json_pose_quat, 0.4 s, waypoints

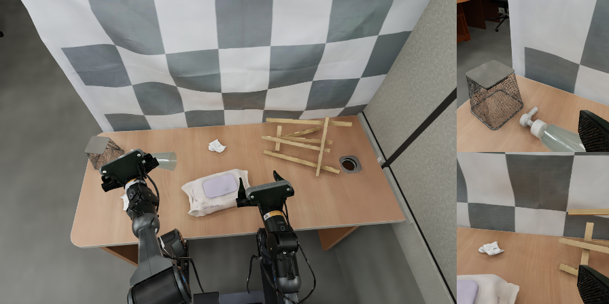R 173 -125 156, 96 14 -25, 15 -99 0, 100. L 249 280 179, 82 43 -38, 47 -89 0, 100. Camera -186 -31 913, 52 -1 -85, -6 -100 -3
{"right": {"position": [0.173, -0.125, 0.156], "rotation": [0.046, -0.790, -0.059, -0.609], "gripper": 0.100}, "left": {"position": [0.249, 0.280, 0.179], "rotation": [0.133, -0.806, -0.199, -0.541], "gripper": 0.100}}

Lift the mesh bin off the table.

{"left": {"position": [0.296, 0.341, 0.180], "rotation": [0.212, -0.766, -0.337, -0.505]}}
